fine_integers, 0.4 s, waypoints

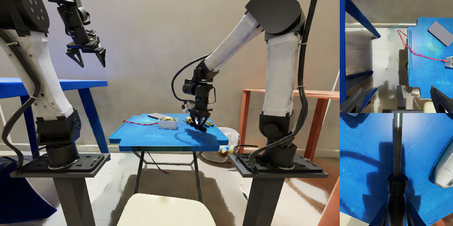R 232 -134 38, 5 3 -100, 61 -79 1, 25. L 276 352 320, 51 -1 -86, 0 -100 1, 92. Camera -306 0 247, 97 0 -26, 0 -100 0
23242,-13405,3768,-29583,-10105,-894,2497,27623,35197,32035,30206,102,8293,9180

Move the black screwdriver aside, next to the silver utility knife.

22678,-14473,1757,-29942,-9776,23,1826,27625,35196,32042,30206,97,8298,9180
